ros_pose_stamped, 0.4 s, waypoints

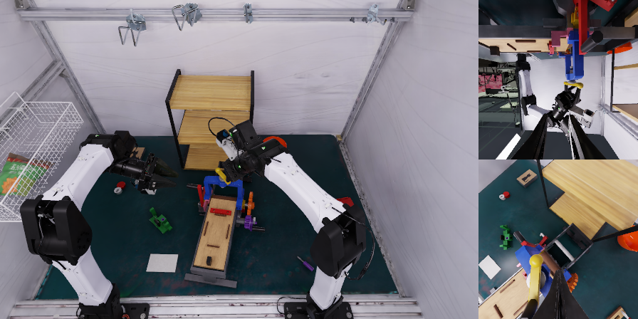R 378 -43 236, 46 39 -80, 63 -78 -2, 0. L 319 131 258, -6 -92 -39, 99 -9 5, 31. Camera -139 -67 873, 66 0 -75, -1 -100 0
right_pose: {position: {x: 0.3775, y: -0.0426, z: 0.2357}, orientation: {x: -0.895, y: -0.314, z: -0.296, w: 0.117}}
right_gripper: {position: 0.0000}
left_pose: {position: {x: 0.3186, y: 0.1307, z: 0.2579}, orientation: {x: 0.624, y: 0.552, z: -0.394, w: 0.389}}
left_gripper: {position: 0.0313}

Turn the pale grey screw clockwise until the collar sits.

right_pose: {position: {x: 0.3588, y: -0.0513, z: 0.2281}, orientation: {x: -0.900, y: -0.315, z: -0.283, w: 0.100}}
left_pose: {position: {x: 0.3184, y: 0.1307, z: 0.2579}, orientation: {x: 0.624, y: 0.552, z: -0.394, w: 0.389}}
left_gripper: {position: 0.0317}
